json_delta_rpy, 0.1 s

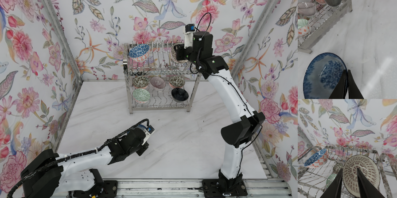R 520 -92 445, 91 32 -25, 31 -95 -10, 32. L 210 73 95, 58 -43 -69, -72 -67 -19, 7. Camera -168 60 870, 65 -1 -76, -1 -100 0

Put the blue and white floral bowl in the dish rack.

{"right": {"position": {"x": -29.5, "y": -1.0, "z": -5.2}, "rotation": {"roll": -0.5, "pitch": 1.3, "yaw": -0.3}}, "left": {"position": {"x": 24.8, "y": -15.9, "z": 13.4}, "rotation": {"roll": -0.9, "pitch": -1.5, "yaw": -0.6}, "grip": 0.00}}
